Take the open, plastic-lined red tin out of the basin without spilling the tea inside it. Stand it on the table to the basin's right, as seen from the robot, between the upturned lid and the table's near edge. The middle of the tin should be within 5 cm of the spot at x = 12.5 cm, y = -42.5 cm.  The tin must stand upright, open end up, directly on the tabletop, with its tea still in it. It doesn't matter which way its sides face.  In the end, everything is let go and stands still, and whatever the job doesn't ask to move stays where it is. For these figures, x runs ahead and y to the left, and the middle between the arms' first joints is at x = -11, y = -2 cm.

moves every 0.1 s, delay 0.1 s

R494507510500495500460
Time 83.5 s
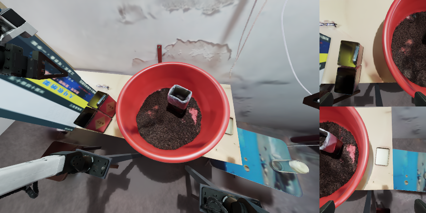C563 R581546269510587548598501478094 L409548308511588546598498479094

R487513520499490500460
R478523534499483499469
R473528546499478499489
R470531552500476499494
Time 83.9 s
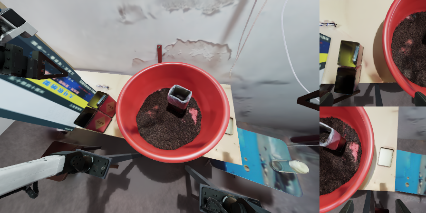C563 R575552275504589545600500490044 L409548308511588546598498479094

R469530556501475499500
R467530556502473499500
R466529556503473500500
R465530555503472500500
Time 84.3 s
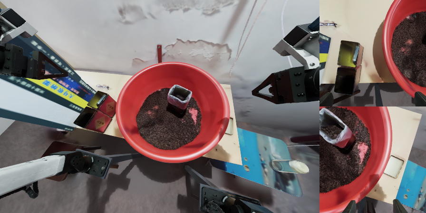C563 R567563291494591541599499515044 L409548308511588546598498479094

R464531554502472501500
R462530554503471501500
R462525555504471501500
R461523555505470501500
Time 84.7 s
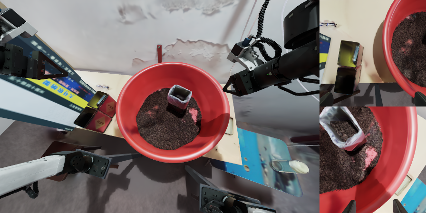C563 R559576304485593534593501537044 L409548308511588546598498479094

R461523554505470502500
R461528550504470502500
R460532546502470502500
R462534539501471502500
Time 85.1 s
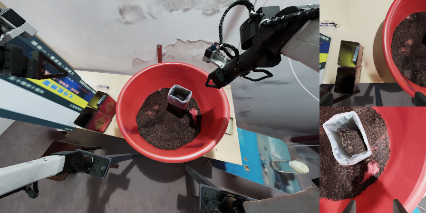C563 R549589323476593529577500563044 L409548308511588546598498479094

R463535532500473502500
R470530518499477503500
R475525508498481503500
R482513499498487503500
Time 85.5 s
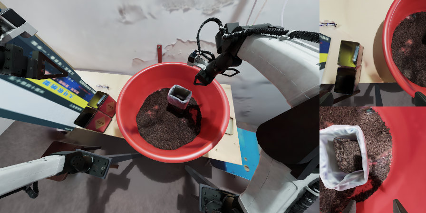C563 R541600333471592525562499579044 L409548308511588546598498479094

R486504496498491503500
R488500495498494503500
R488499495498496504500
R488500495497496504500
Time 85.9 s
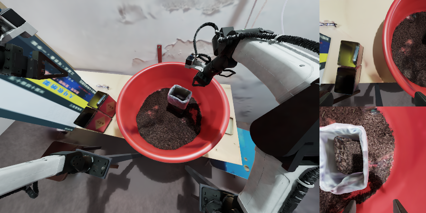C563 R541601334470592524558498581044 L409548308511588546598498479094

R488501495497497504500
R490501495497497503500
R493503495497498502500
R497503497
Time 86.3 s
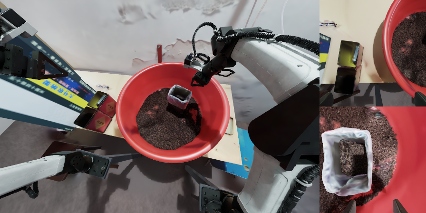C563 R538601333466592522556501583044 L409548308511588546598498479094

hold
hold
R502499501
R502499501
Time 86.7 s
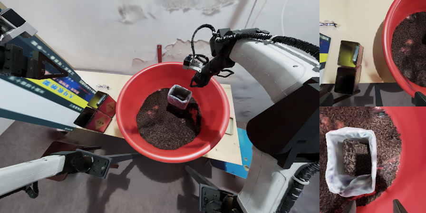C563 R537601332466592520555502583044 L409548308511588546598498479094

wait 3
R495513503
R489526505
R481545508
R475562510
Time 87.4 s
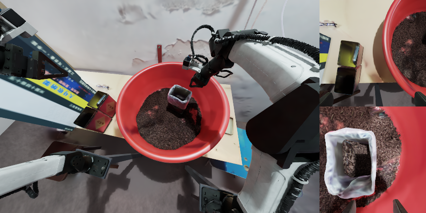C563 R536603333466592520555502584044 L409548308511588546598498479094

R476563513
R480556516502503499500
R487540517503504499500
R492529516504504499500
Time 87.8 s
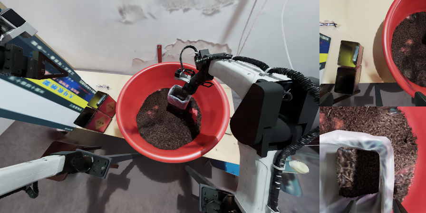C563 R528623335465592516553505585044 L409548308511588546598498479094

R497518511503504499500
R500510509503504498500
R501505506503503498500
R501505505502503498500
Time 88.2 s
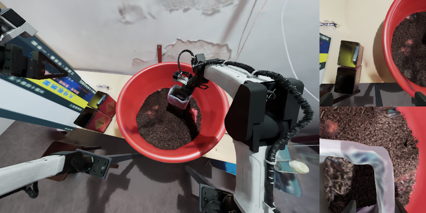C563 R527626337464592518554504584044 L409548308511588546598498479094

R501505503502503498500
R501506502501503498500
R501505501
R501502501
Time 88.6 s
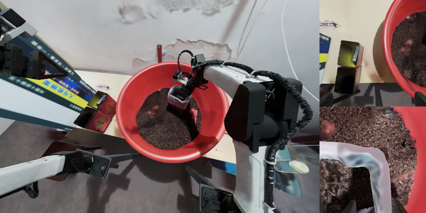C563 R527627337465592519555503583044 L409548308511588546598498479094

hold
hold
hold
hold
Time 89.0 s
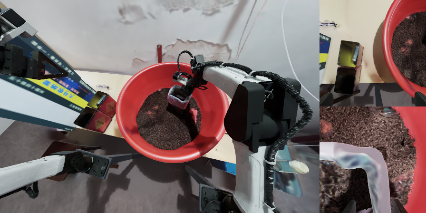C563 R527628338467592520556502583044 L409548308511588546598498479094

R500498500
R500498500
R500498500
R500498500
R500498500
R500498500500500500460
R500498500500499500460
R500498500500499500478
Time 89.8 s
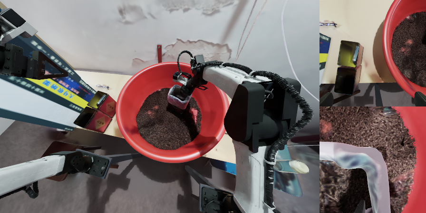C563 R527628338467592521556501583004 L409548308511588546598498479094

R499498499
R498498498
R498498499
R498491499
R498484499
R498466499
R498449500
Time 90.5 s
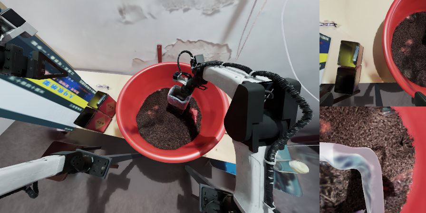C563 R527628337468593518556503583004 L409548308511588546598498479094

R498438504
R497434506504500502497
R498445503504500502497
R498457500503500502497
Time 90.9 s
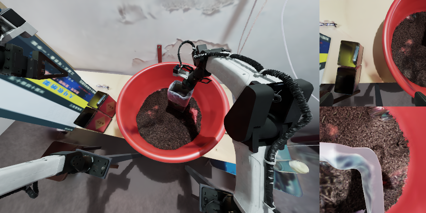C563 R527614339467592520556502583004 L409548308511588546598498479094

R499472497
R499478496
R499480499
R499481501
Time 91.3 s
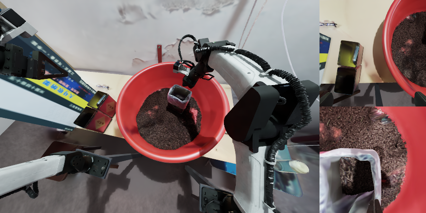C563 R527612338467593518556504583000 L409548308511588546598498479094

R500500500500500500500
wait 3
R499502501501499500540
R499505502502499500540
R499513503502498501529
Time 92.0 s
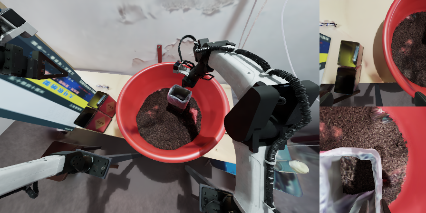C563 R527612337467593518556504583039 L409548308511588546598498479094

R498520502502498501505
R498527504503498501500
R498531506504498501500
R498530507505498501500
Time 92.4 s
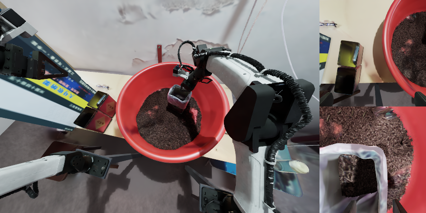C563 R527618336467593516555506583043 L409548308511588546598498479094

R498530508505498501500
R499525507505499501500
R499521507504499501500
R499517505503499501500
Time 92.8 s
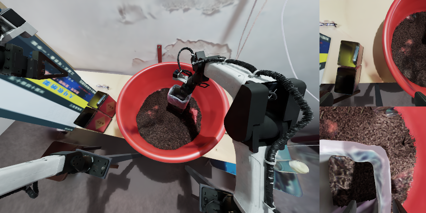C563 R527625337467593518555504584043 L409548308511588546598498479094

R499513505
R499513502
R500513500
R500514499
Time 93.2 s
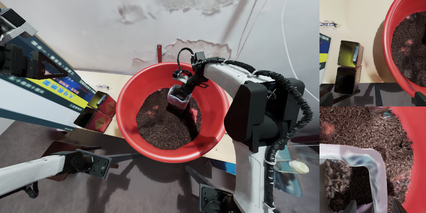C563 R527625338466592520555502584043 L409548308511588546598498479094

R500513500
R500511500
R500509500
R501509499
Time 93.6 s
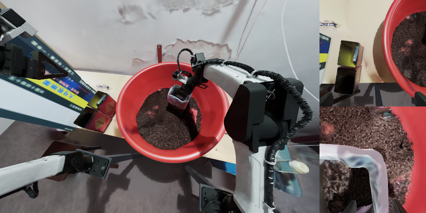C563 R526626338465591521554501584043 L409548308511588546598498479094

R501508498
R501506499
R501503499
hold
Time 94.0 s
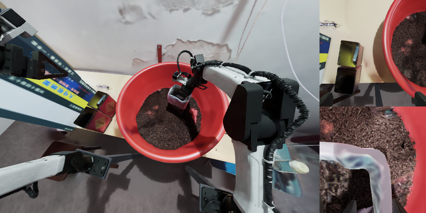C563 R526628338465592520554502584043 L409548308511588546598498479094

hold
hold
R501499500500500500460
R501499500500500500460
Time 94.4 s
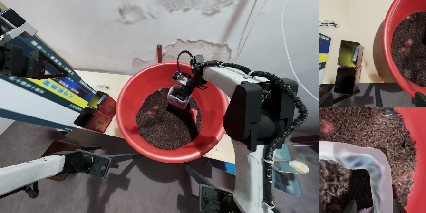C563 R526628338465592520554502584022 L409548308511588546598498479094

R500499500500500500478
R500499498
R500499497
R500499497
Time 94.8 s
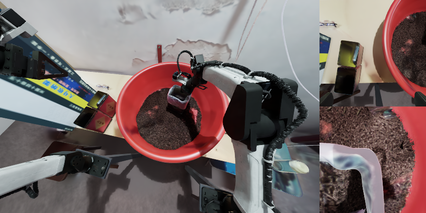C563 R527628339465592521554501584004 L409548308511588546598498479094

R500499498
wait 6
R500492499
R500485499
R500467499
R500450499
R500438503
R499432509505500500497
R499441510506500500497
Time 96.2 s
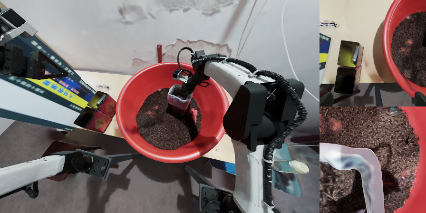C563 R527619337466593515554506584004 L409548308511588546598498479094

R499453507505500500497
R500471502503500500497
R500481501
R499484504504500500497
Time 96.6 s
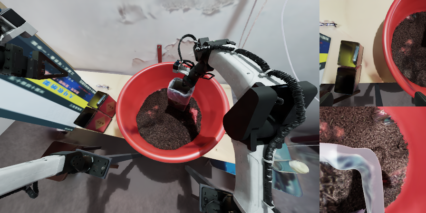C563 R527611337466593515553505584004 L409548308511588546598498479094

R499484508505501501497
R499483510506501501497
R498483510506500501497
R498483510506500501497
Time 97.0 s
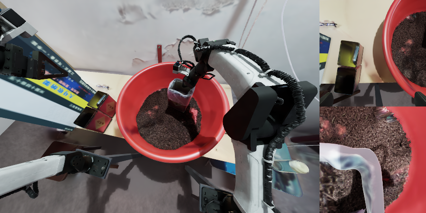C563 R527611336466593515553506584004 L409548308511588546598498479094

R499485509506500501497
R499490505504500501497
R499493502
R500494502
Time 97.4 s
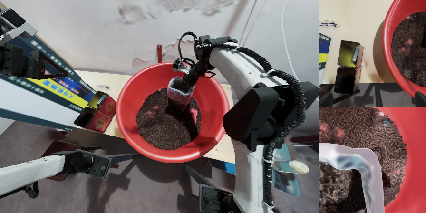C563 R527609338466592518553504584004 L409548308511588546598498479094

R499494502
R499494502
R499494502
R499494502
R500494502
R500494501
R499495501
R499495500
R499495499
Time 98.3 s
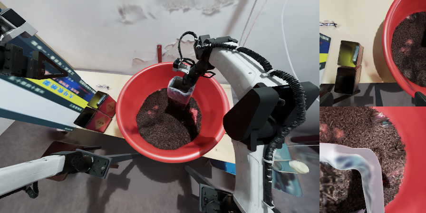C563 R527608338466592519553503585004 L409548308511588546598498479094

R500497499
hold
hold
R499502499
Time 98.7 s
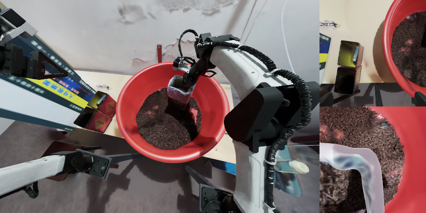C563 R527607338466592519553502585004 L409548308511588546598498479094

R499502499
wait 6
R507491493500502500497
R514481486500504500497
R524463477500507500497
R533446475502510500497
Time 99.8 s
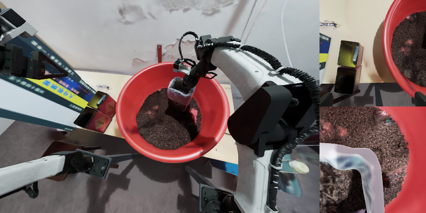C563 R528605333466593517554505584004 L409548308511588546598498479094

R540438473503513500497
R543440467501515499497
R543451460497516499497
R542462456494518499497
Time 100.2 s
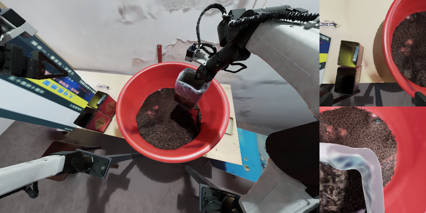C563 R538585327467590528563499578004 L409548308511588546598498479094

R545472452493520499497
R549477451493522499497
R553482449494525498497
R555486449495527498497
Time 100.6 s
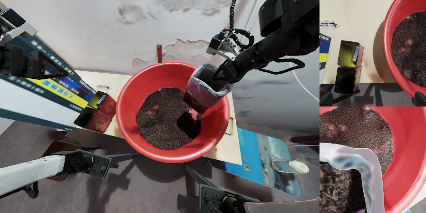C563 R551572312471590532576501565004 L409548308511588546598498479094

R555495448495528498497
R554501449495528498497
R554506450495528498497
R555507452496528498497
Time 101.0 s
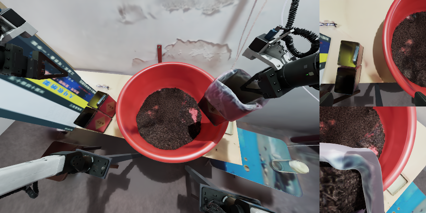C563 R567568294480591537590503543004 L409548308511588546598498479094

R555506452497528498497
R555505453498527498497
R554505452497525498497
R553506451497523498497
